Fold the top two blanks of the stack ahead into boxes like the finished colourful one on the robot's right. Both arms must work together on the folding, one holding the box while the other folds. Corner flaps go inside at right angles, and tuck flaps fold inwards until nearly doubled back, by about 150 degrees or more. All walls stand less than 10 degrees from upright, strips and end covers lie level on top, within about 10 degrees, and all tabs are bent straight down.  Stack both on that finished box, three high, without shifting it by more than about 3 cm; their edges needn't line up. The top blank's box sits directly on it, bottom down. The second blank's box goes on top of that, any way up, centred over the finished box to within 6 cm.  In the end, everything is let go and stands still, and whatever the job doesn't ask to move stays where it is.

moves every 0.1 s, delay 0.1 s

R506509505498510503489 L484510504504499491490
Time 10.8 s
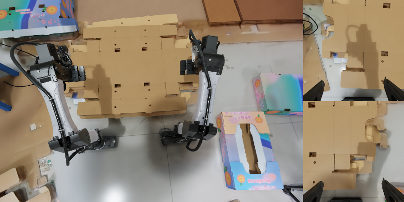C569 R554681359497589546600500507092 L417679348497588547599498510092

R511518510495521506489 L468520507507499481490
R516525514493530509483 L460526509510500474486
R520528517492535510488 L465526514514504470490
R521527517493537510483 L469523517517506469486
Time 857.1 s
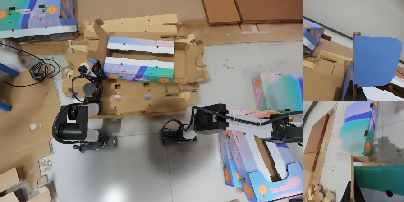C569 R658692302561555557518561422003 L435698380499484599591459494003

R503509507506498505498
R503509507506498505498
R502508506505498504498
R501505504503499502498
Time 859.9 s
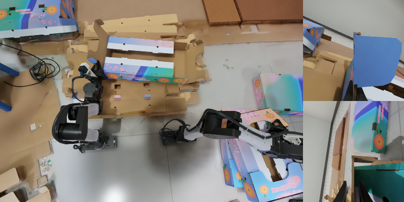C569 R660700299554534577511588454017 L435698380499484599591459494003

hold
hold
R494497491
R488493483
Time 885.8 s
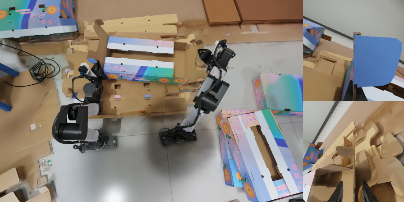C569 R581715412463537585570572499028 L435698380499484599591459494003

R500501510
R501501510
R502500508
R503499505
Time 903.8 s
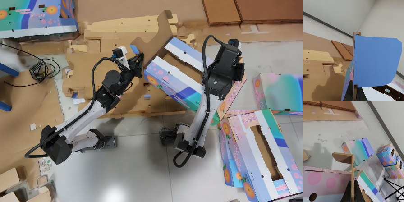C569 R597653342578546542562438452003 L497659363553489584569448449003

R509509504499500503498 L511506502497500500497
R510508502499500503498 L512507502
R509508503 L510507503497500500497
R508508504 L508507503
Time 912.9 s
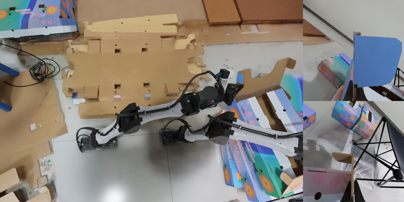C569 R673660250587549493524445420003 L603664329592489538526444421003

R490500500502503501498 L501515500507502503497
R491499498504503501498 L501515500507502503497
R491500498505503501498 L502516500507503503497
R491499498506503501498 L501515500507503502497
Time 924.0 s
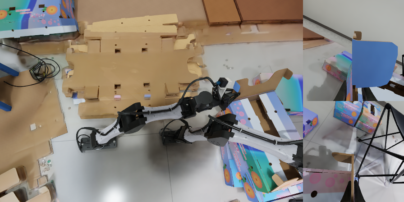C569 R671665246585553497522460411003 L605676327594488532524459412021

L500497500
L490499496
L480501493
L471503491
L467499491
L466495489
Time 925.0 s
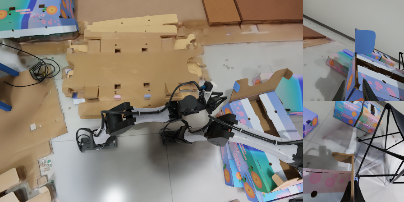C569 R671665246585553497522460411003 L588678323594489532525459412025

L465492506498497503500
L463494512498496503506
L460501515497495506506
L455503516496495507500
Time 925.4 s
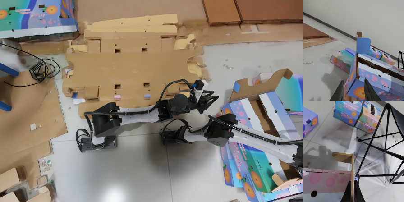C569 R671665246585553497522460411003 L576675323594494534529459413030

L463498513497496504500
L463496512497496503506
L461502513496495506506
L456505514496495507500
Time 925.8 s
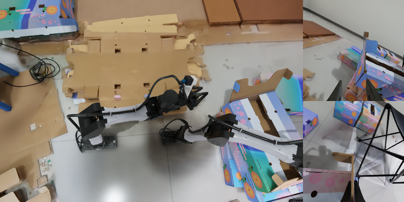C569 R671665246585553497522460411003 L564673327592500539535459416036

L465501512497496504500
R500501502498500500498 L465501512496496505507
R499503504495500499498 L463508512495495509507
R498503505493501499498 L458509514494494510500
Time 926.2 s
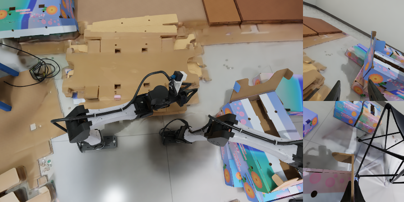C569 R671666246585552497522459411003 L552672331590508544543460419042

R497502506494501499498 L466503511496495506500
R498503507494501499498 L466503512496495506508
R498504506493501499498 L463509513495495509508
R498504507492501499498 L458509515494494510500
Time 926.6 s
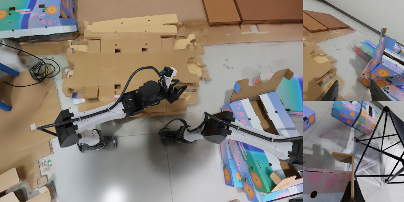C569 R670667247586550493520453414003 L539672335585519549552461424048

R498504506494501500498 L468503511496495506500
R498504506494501500498 L469499510497495505507
R498505506493501499498 L466501512497495507507
R497506507492501499498 L460497515497494508500
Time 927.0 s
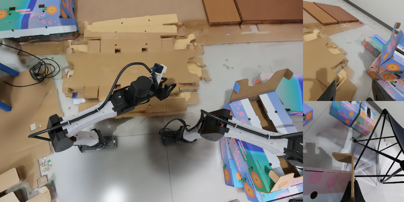C569 R670667249587548489519446418003 L527675338579531553561463430055

R498505506494501500498 L469489512499496504500
R498505506495501500498 L470486511500496504508
R498506506494501500498 L466490511498496506508
R497507507493501499498 L461493514498495508500
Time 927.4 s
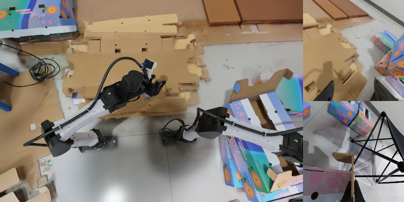C569 R670669251588545485518440422003 L515675342571541556570467436062

R498506506494501500498 L470490511499496504500
R498507506494501500498 L470491508499496505507
R498507506494501500498 L466495507498496508507
R497508506493501499498 L460495508498494509500
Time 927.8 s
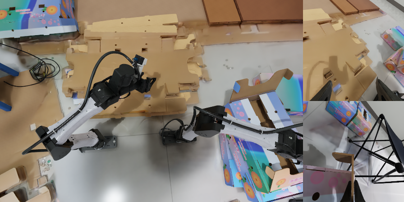C569 R669670252589542482516434427003 L502675345563551559577471443068

R498507505495500500498 L470492507500496506500
R498507506495500500498 L469493507500496506508
R498508506494501500498 L465496507498495508508
R498509507493501500498 L459497509497494510500
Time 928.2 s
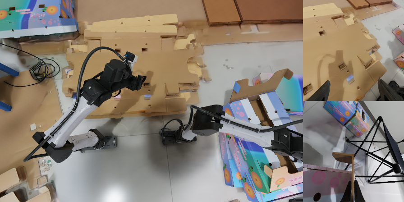C569 R669671253590539479515428432003 L490676347553559561583477450075

R498508506494501500498 L470495507499496507500
R498508505494501500498 L470496508499496507507
R498509506494501500498 L466501508497495509507
R498510506494501500498 L461500510497494510500
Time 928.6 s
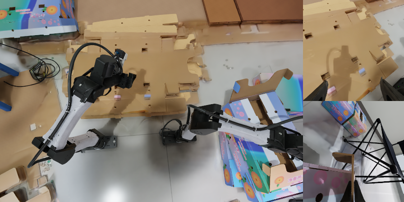C569 R669672255590535475513423438003 L477675349542567562589484457082

R498509505495500500498 L471500510498496509500
R498509505496500500498 L476503510497497508508
R498508505496500501498 L478505509497497508508
R498508505497500501498 L478504509497497507500
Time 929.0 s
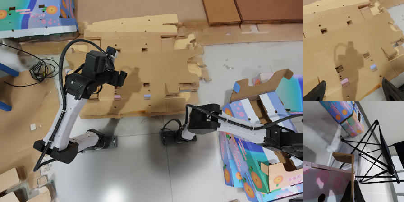C569 R668674256591532473512418444003 L466675350532572562592491463088

R498508505497500501498 L482503508498498506500
R498507504 L485503508498498505500
R498507504498500501498 L488504506497498504500
R499507504 L489504506497498504500
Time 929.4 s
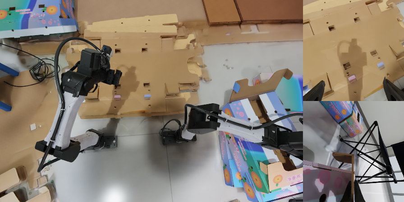C569 R668675256591530472511416446003 L460675351526575561594496465090

R499507504 L490503506498498503500
R499507504499501501498 L489503507498498503500
R498507504 L489503506498497503500
R498507503 L492504506498498503500
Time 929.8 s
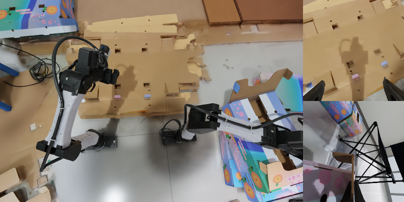C569 R668675257591529471510415448003 L457675352523576561594498467090

R498506503 L495504505498498502500
R499506503 L496503505
R499505502 L497503505
R499505502 L497503505
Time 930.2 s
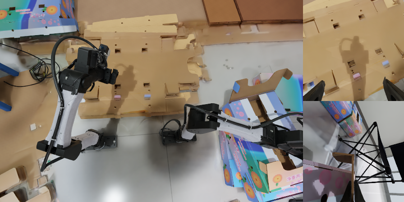C569 R668675257591528471510414449003 L457675352522577560594499467090

R499505502 L497504505
R499505502 L497503504
R499504500 L498502502
R499503499
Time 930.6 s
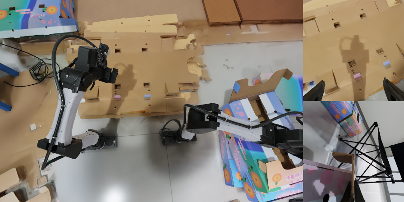C569 R668676258591529471511414449003 L456676353521578560595499468090

R500503499
R500503499
R500503499
R500503499
R500502499
R500502499
R500502499
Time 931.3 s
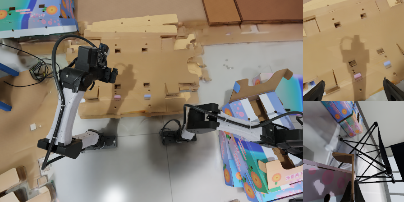C569 R668676258591529471511415449003 L456676353521578560595499468090

hold
hold
hold
hold
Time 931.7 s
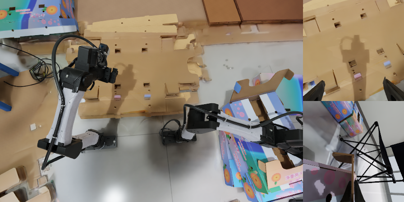C569 R668676258591529471511415448003 L456676353521578560595499468090

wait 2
R501499496502500501498
R502497494505499502498
R503493492507499502498
R505492489507499502498
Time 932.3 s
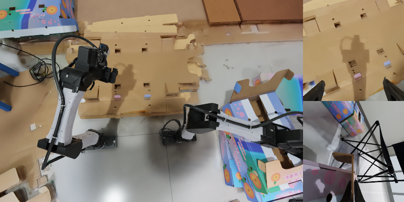C569 R667676258591532472512417445003 L456676353521578560595499468090

R508492488507499501498
R508492487507499501498
R508491487507499501498
R508490486507499500498
